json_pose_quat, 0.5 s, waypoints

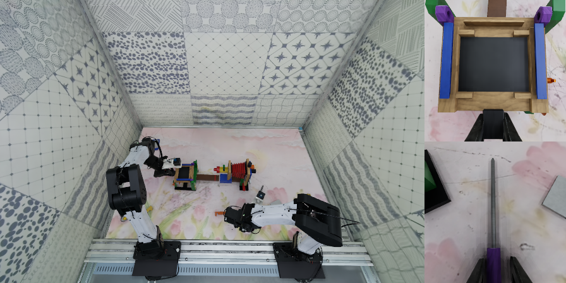R 178 -141 21, 56 -33 -76, -51 -86 0, 27. L 341 284 88, 3 -50 -86, -100 -3 -2, 20. Camera -95 65 906, 62 1 -78, 1 -100 0
{"right": {"position": [0.178, -0.141, 0.021], "rotation": [0.093, 0.905, -0.247, 0.333], "gripper": 0.027}, "left": {"position": [0.341, 0.284, 0.088], "rotation": [0.175, 0.689, -0.676, 0.195], "gripper": 0.020}}

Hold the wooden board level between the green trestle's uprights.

{"right": {"position": [0.181, -0.141, 0.027], "rotation": [0.093, 0.898, -0.246, 0.351]}, "left": {"position": [0.348, 0.276, 0.082], "rotation": [0.189, 0.672, -0.692, 0.184], "gripper": 0.000}}
